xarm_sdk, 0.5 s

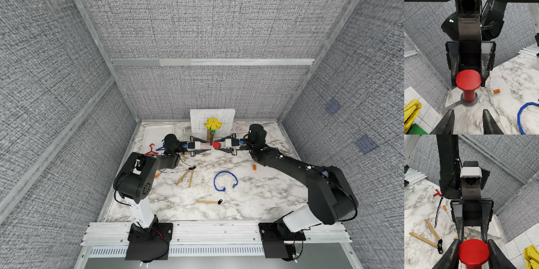R 321 -5 263, 4 100 -9, 85 2 52, 33. L 338 33 233, 0 -100 7, -85 -4 -52, 35. Camera -57 67 796, 64 0 -77, 0 -100 0
right.set_servo_cartesian([321.4, -4.7, 262.8, 99.9, -58.1, 169.5])
right.set_gripper_position(307)
left.set_servo_cartesian([337.8, 32.9, 233.0, -82.0, -58.2, 173.0])
left.set_gripper_position(324)

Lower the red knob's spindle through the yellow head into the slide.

right.set_servo_cartesian([322.4, -4.4, 265.3, 99.6, -57.8, 169.7])
right.set_gripper_position(0)
left.set_servo_cartesian([340.3, 21.0, 234.8, -82.5, -58.3, 173.6])
left.set_gripper_position(331)
